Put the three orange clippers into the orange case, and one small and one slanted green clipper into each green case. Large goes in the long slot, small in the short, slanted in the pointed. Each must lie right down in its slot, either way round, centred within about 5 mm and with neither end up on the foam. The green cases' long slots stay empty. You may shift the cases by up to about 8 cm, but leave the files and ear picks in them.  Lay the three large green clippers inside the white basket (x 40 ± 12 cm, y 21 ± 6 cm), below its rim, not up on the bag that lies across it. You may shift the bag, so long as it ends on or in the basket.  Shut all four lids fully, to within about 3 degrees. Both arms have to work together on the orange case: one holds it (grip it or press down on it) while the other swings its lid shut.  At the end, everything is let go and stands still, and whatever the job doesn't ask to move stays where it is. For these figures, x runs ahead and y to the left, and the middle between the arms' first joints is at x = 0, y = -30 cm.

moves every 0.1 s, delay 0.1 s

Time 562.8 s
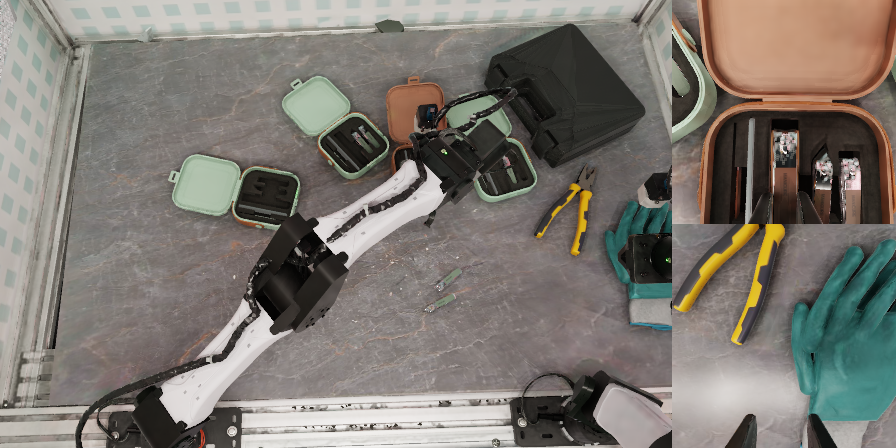C568 R606698315497594534600501506030 L532715359492584553599502512015

L500499500500500500490
L498501499
L498501499500500501504
L499501499
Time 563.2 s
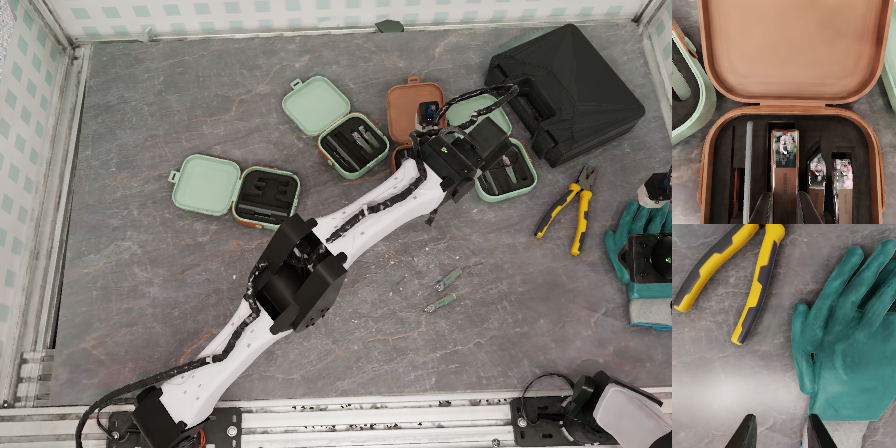C568 R606698315497594534600501506030 L533714359493584554599501512015

L499501499
L498501499
L498501500500500501490
L498501500
L499501500500500500504
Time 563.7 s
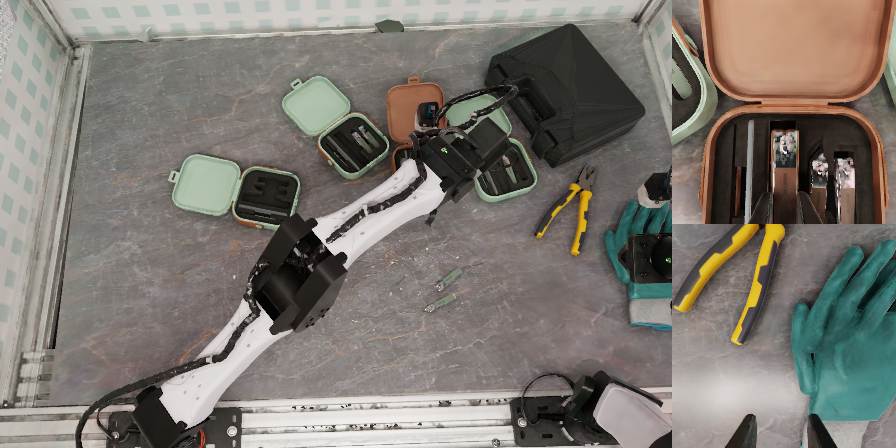C568 R606698315497594534600501506030 L532714359492584553599502512015

hold
hold
L502499501
L502499501501500499490
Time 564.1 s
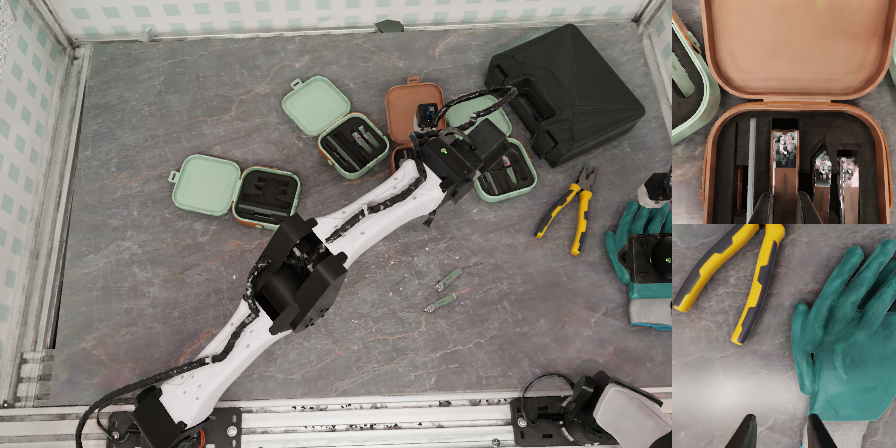C568 R606698315497594534600501506030 L532715358492584553599503512015

L502499501501500499514
L501499502501500499507
L501499501500500500505
hold
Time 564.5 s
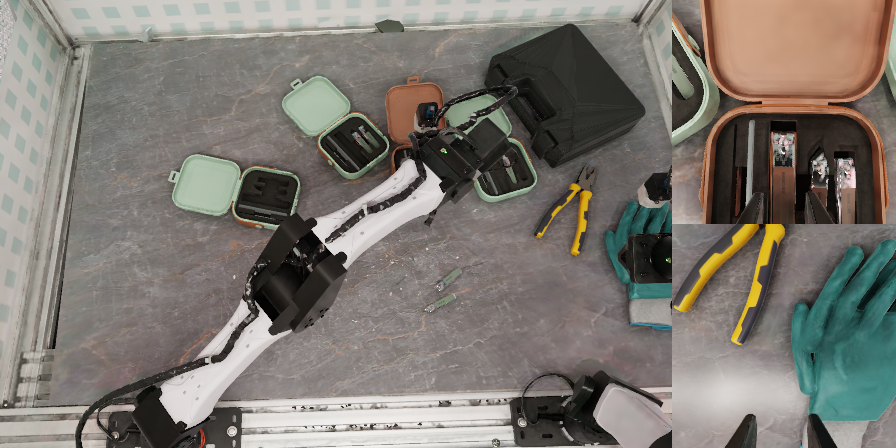C568 R606698315497594534600501506030 L532714359492584554599502512024

hold
L500503499
L499504499
L499505499
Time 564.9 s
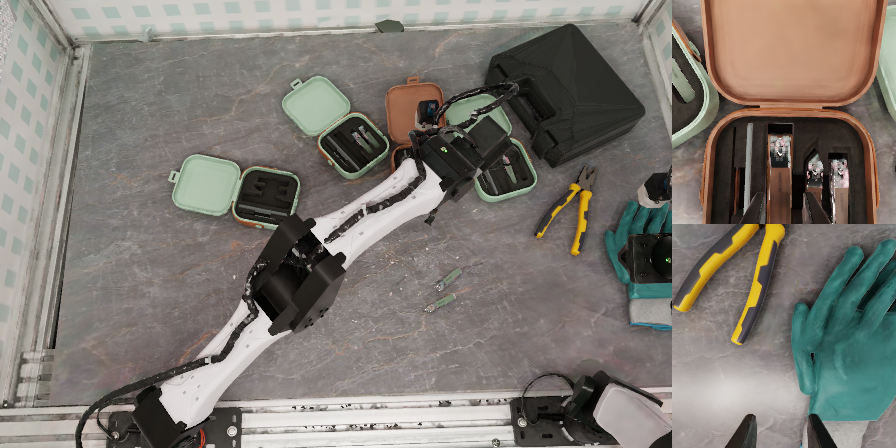C568 R606698315497594534600501506030 L533713359493584554599501512023

L498507499
L498509499
L499510499
L499509499
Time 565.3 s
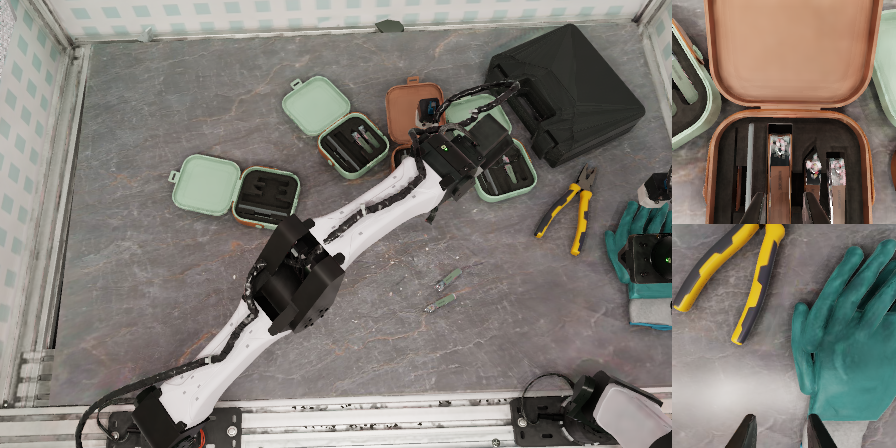C568 R606698315497594534600501506030 L532712359493584554599501512023

L500509499
L500508499
L500506499
L500503500
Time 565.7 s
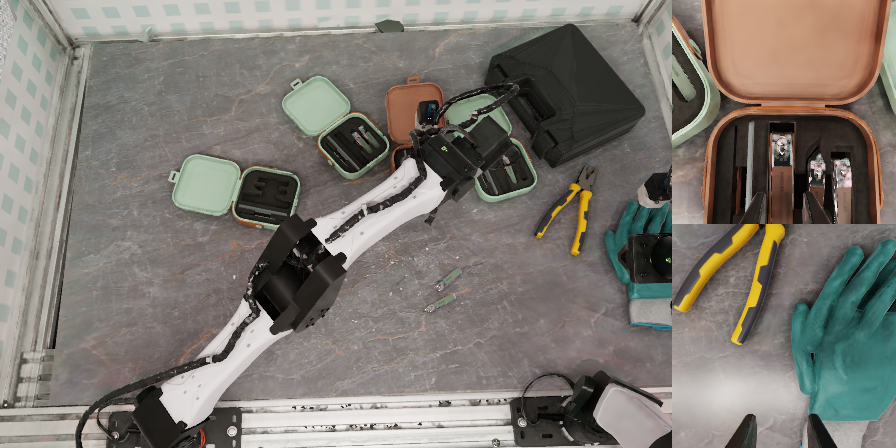C568 R606698315497594534600501506030 L532714359492584553599502512023

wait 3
L500500501501500500500
L499500502502500500500
L499501503
L499500504503499500500
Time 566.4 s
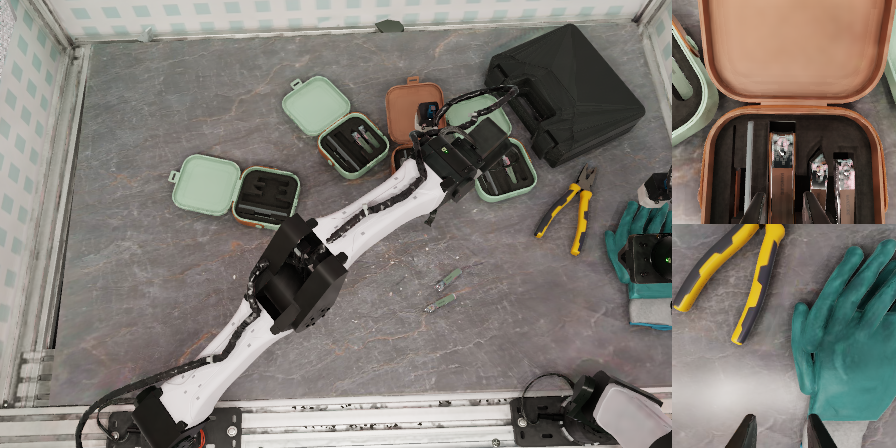C568 R606698315497594534600501506030 L532715359492584553599503512023

L500496504504499500486
L500496504503499500486
L499497503502500500493
L499497503502500500494
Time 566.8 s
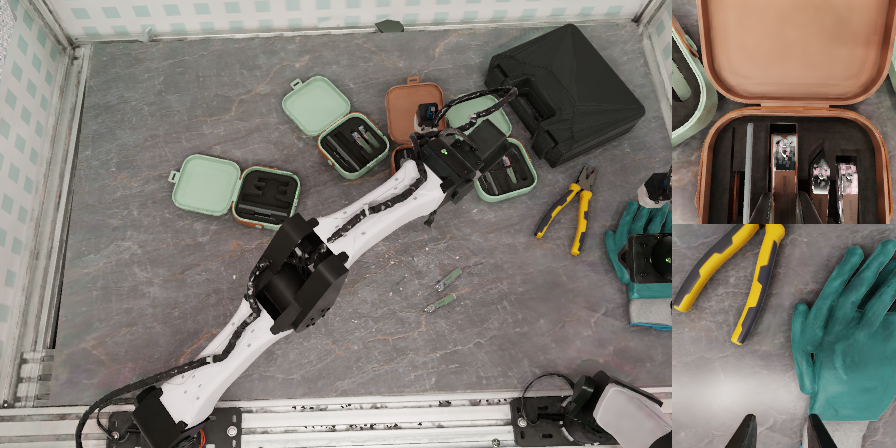C568 R606698315497594534600501506030 L532715359491584554599502512015

L499497502502500500494
L499497501502500500494
L499497500501500500504
L499498499
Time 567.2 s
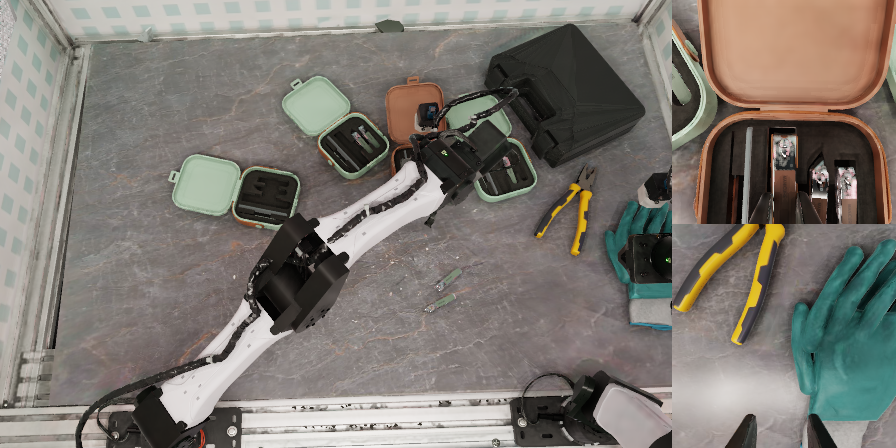C568 R606698315497594534600501506030 L532715360491582556599502512015

L499498499
L500498499
L500498499
L500498499
